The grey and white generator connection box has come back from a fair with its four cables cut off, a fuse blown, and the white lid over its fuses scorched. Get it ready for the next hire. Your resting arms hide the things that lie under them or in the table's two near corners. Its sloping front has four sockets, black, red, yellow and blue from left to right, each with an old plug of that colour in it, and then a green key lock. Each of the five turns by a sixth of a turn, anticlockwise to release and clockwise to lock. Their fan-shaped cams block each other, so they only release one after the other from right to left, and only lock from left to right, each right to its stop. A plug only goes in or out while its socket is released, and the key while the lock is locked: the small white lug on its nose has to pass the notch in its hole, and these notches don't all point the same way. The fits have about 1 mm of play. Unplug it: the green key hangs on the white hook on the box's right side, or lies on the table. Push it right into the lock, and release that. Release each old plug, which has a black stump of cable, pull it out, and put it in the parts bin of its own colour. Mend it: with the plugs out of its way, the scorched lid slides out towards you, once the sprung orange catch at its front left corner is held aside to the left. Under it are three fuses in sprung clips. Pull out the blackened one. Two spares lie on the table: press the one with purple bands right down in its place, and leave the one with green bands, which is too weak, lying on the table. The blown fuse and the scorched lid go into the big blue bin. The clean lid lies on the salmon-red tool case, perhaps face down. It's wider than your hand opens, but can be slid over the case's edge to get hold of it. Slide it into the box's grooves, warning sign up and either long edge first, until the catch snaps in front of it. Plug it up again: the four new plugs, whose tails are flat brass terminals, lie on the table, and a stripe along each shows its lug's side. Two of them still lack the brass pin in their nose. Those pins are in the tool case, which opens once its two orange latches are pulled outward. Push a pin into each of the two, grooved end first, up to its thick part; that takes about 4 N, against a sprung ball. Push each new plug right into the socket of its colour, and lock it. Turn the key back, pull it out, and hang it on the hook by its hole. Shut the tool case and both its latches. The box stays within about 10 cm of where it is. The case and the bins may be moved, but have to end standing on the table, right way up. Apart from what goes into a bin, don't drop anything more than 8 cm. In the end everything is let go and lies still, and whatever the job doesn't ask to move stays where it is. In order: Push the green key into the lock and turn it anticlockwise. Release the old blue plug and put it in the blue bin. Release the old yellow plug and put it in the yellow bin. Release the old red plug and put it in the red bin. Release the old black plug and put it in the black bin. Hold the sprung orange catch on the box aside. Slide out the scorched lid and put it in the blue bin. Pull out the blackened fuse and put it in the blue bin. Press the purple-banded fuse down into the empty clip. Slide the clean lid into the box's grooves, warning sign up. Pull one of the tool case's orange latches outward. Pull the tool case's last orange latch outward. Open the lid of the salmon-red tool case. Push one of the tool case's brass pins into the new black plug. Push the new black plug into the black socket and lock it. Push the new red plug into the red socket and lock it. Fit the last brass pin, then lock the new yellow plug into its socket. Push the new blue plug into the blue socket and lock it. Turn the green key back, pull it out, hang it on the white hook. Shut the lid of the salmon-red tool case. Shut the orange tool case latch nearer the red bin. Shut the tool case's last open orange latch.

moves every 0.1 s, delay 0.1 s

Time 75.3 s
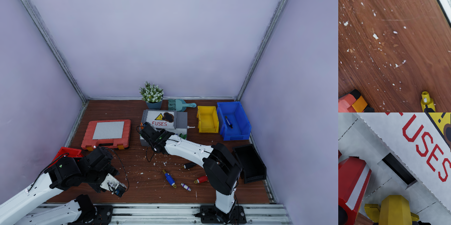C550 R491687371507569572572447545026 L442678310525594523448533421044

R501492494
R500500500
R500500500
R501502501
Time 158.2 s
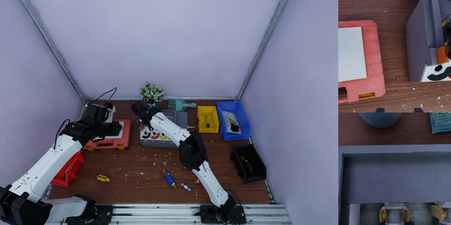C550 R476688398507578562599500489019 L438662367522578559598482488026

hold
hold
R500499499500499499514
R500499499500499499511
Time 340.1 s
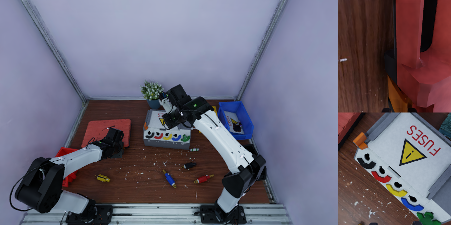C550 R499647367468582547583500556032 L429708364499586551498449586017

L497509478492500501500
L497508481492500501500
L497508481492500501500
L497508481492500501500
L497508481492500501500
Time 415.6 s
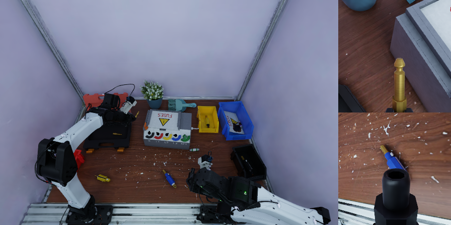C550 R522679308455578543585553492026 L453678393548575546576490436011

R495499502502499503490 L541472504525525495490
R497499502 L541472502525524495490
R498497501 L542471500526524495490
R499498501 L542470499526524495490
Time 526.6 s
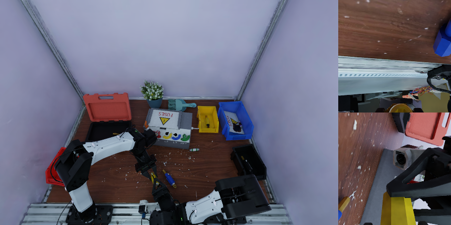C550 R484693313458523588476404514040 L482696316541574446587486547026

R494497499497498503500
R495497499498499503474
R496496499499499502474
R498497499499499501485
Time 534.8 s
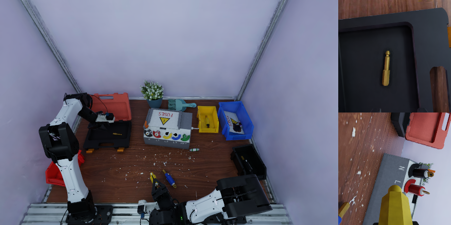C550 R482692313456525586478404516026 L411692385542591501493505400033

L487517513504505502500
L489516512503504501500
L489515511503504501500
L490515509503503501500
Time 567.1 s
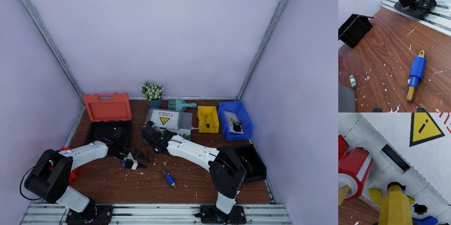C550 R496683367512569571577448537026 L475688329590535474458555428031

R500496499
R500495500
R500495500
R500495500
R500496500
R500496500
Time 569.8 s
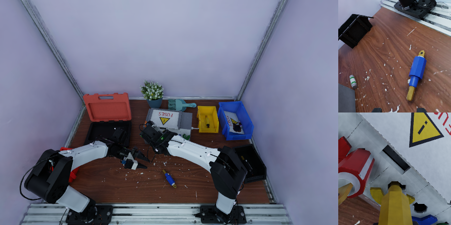C550 R495682367511569572578449537026 L475688329590535474458555428031

R501505504
R502506503
R501506502
R501506502
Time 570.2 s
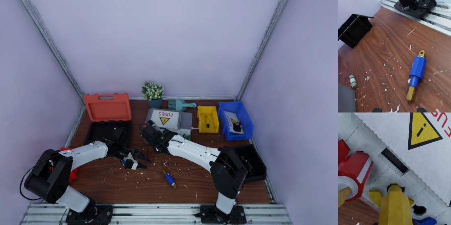C550 R495681367510569572578450537026 L475688329590535474458555428031

R501506502
R501506502
R501506501
R501505501
R501505501
R501505501
R501505501
R501504500
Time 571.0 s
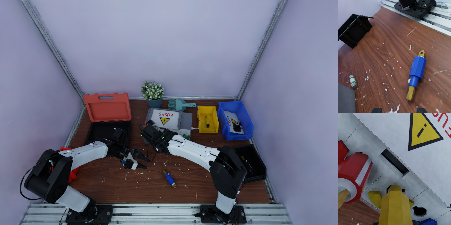C550 R495682368510569572578450537026 L475688329590535474458555428031

R501502499
R501503499
R501502499
R501502499
R501502499
R501502499
R501502499
R501502499
R501502499
R501502499
R501502499
R501502499
R501502499
R502504497498500498490
R504506496497500497490
R504507495497500497490
R505509494496500496490
R506511492495499495490
R507511492495499495490
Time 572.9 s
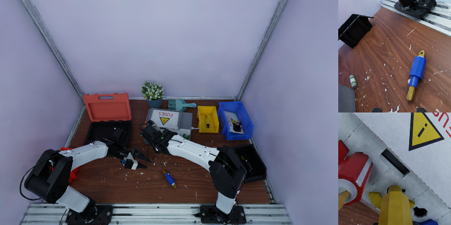C550 R495682368511569572578449537026 L475688329590535474458555428031

R508512491494499495490
R508511490493499495490
R508511489493499495490
R507511490493499495490
R507511490494499496490
R508513490493499495490
R509516489492499494490
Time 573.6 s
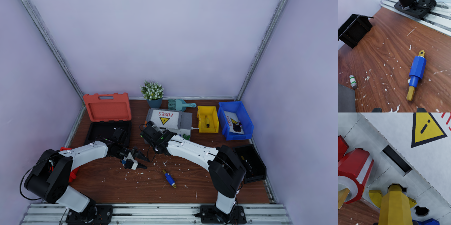C550 R496683368512569572577448537026 L475688329590535474458555428031

R509516489492499494490
R509516490492499494490
R508514491493499495490
R507513493494499496490
R506511495495499497490
R505510497496499497490
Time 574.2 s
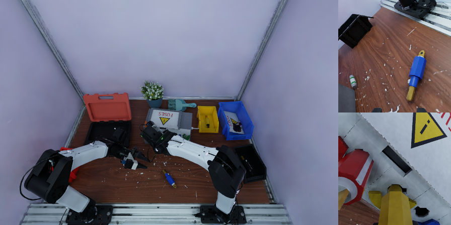C550 R496684368512568572577448537026 L475688329590535474458555428031

R503507498496499498490
R502505499497499499490
R503506500497500499490
R502506503
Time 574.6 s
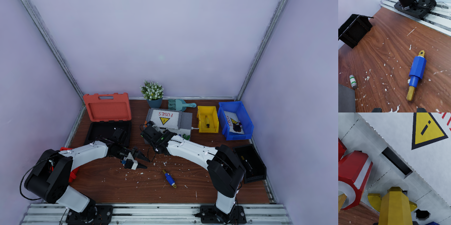C550 R496684369512568572577448537026 L475688329590535474458555428031

R502506503
R502505504498499500490
R501504504499499501490
R501503504
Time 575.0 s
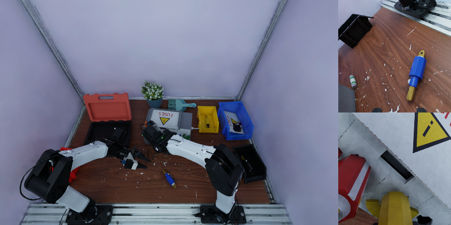C550 R496686370512568572577448536026 L475688329590535474458555428031

R500501503
R500501502
R500501502
R500501502
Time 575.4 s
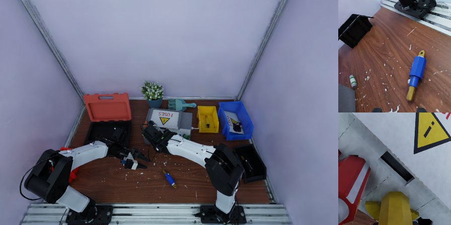C550 R496686371512568572577448537026 L475688329590535474458555428031

R500501502
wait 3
R500501502500505507490
R500500502500511512490
R500501502501515517490
R499501502501519520490
R499500501502520521490
R499500502502521522490
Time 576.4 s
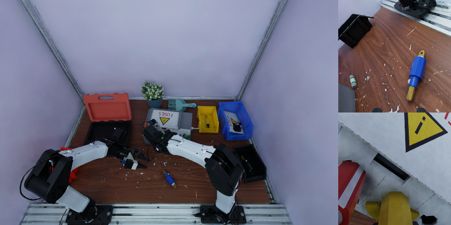C550 R496686371512568572586457527026 L475688329590535474458555428031

R499500502502521522490
R499500501502521522490
R499500501502521522490
R499500501502522522490
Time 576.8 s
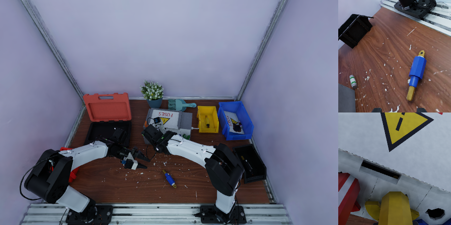C550 R496687371512569572596473509026 L475688329590535474458555428031

R499500501502522522490
R499500501502522521490
R499500501502521521490
R499500501502521520490
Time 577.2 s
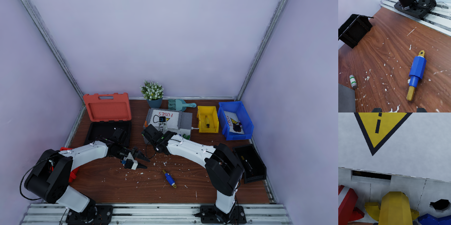C550 R496687371513569571599492490026 L475688329590535474458555428031

R499500501502519518490
R499500501501517516490
R500500501501515514490
R500500501501515513490
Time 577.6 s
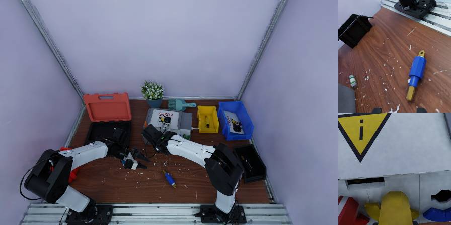C550 R496687370513569571596509474026 L475688329590535474458555428031

R500500501501514513490
R500500501501514513490
R500500501501514513490
R500500501501514512490
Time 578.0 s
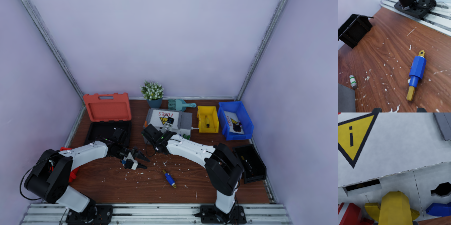C550 R496687370513569571591520463026 L475688329590535474458555428031

R500500501500510509490
R500500501500508506490
R500500500500500500490
hold
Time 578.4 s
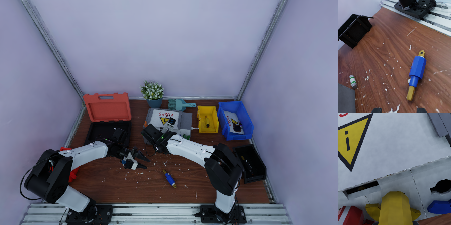C550 R496687370513570571588525459026 L475688329590535474458555428031

hold
hold
hold
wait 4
R500500500500501501517
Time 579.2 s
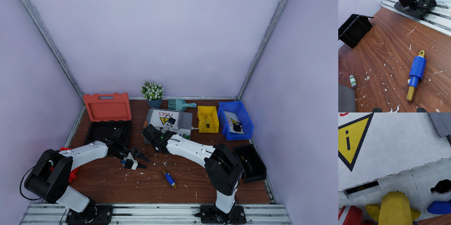C550 R496687370513570571588524460026 L475688329590535474458555428031

R500500500500501501517
R500500500500501501513
R499498499
R499498499
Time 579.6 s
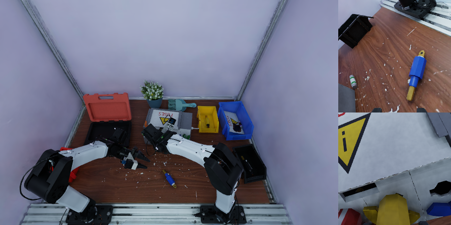C550 R496687371514570570588524459041 L475688329590535474458555428031

R499498498
R499498498 L508504502498502507500
R499498499 L516509504496503514500
R498488488 L521512506496504519506
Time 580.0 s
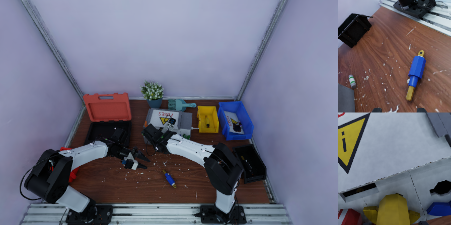C550 R496687371514570570588525459041 L476687329589537473456554429031

R496477477 L519516507495503521506
R496472473 L512518504495501520500
R508461476499499504500 L510519503495501521500
R525456483497499507500 L510519501496501521500
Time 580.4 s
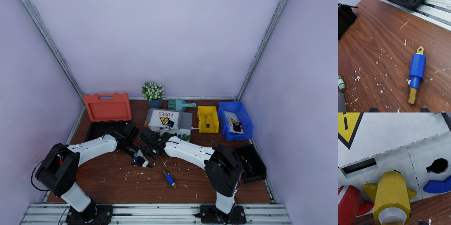C550 R494686365513572568589523460041 L483689330580550468444545431037

R531459487496500507500 L510517502496502520500
R537468487493497508500 L509517501497502520505
R539481484490494508500 L508517500498502520505
R540488483488491508500 L507516498498502520500
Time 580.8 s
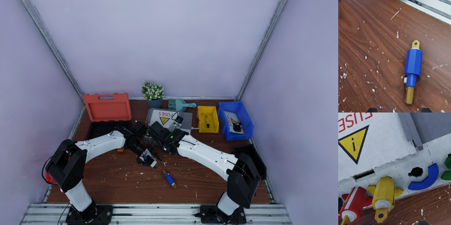C550 R502674361506574567585532458041 L488692331569563465435535433040

R537485479490489510500 L507516497499502521500
R532483476493486512500 L506516498499502521500
R527485474494485512500 L505516498500502521500
R521487474496485511500 L503515497500502519506
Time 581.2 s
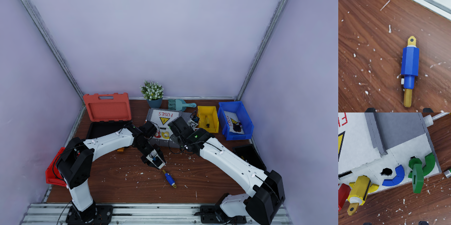C550 R516669356493579560582539458041 L492695330557574464427524436042

R513489476498486509500 L501514497501501517506
R508493478499486507500 L499513497501501515500
R506494481500488506500 L499512498500501513500
R505494485500490505500 L500511499500501512500
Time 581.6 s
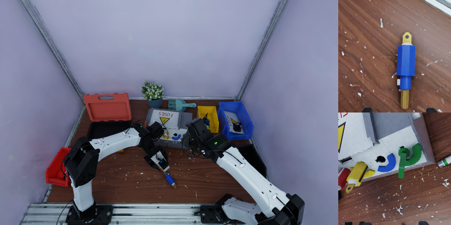C550 R522666350480579558581547465041 L494697329545582464423516438047

R503494487500491505500 L500510500500500510500
R502494490501492504500 L499509500500500508500
R501496493501494502500 L500509498501501510500
R499496495501495501500 L503509498502502513500
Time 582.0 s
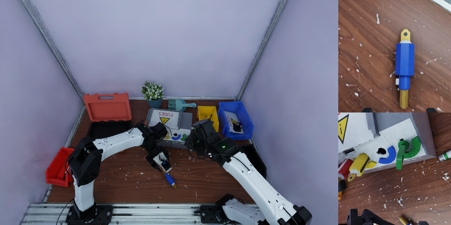C550 R524665347473578556580551468041 L494698328540585465422512439047

R499497497501496500500 L505510497503503515500
R499497498502496500500 L503511496502503514500
R500496498502497500500 L497511498501501512500
R500496499502497500500 L494509500500500509500
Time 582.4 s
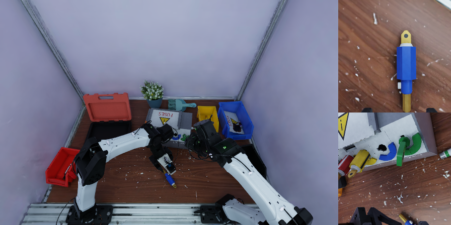C550 R523665346471578555580551469041 L497698327530590467419507442047

R500496499 L495508501499500506500
R500497499 L497507501499500504500
L498507501499500504500
L498506501
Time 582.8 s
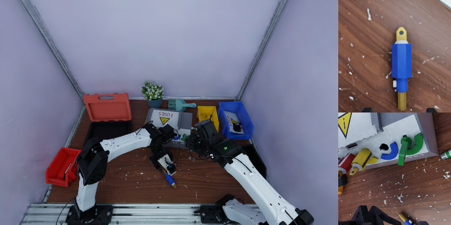C550 R523664346470578556581551472041 L496699327526591467418503442047

L499503501
hold
hold
hold
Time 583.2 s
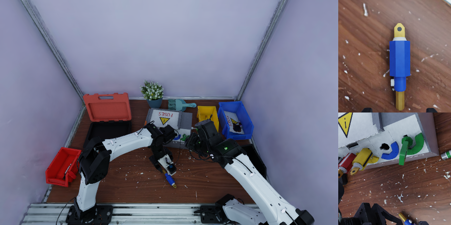C550 R523664346470577556581551472041 L496701327524591467418501442047

hold
L501503499
L502506498
L502508497
L503511496
L502513495
L502515494
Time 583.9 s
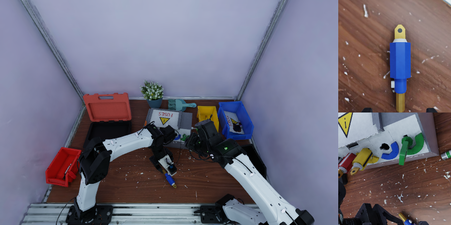C550 R523664346470577556581551472041 L496701327524591467418501442047

L501515494
L502515495
L502514495
L502514495
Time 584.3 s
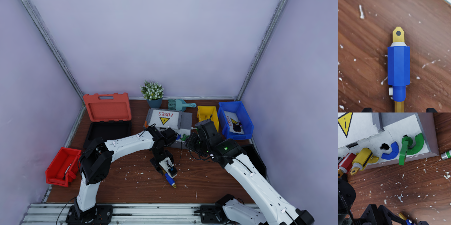C550 R523664346470577556581551472041 L497704326524591467418500442047

L502514495500499499500
L502514495
L502514495
L503513496
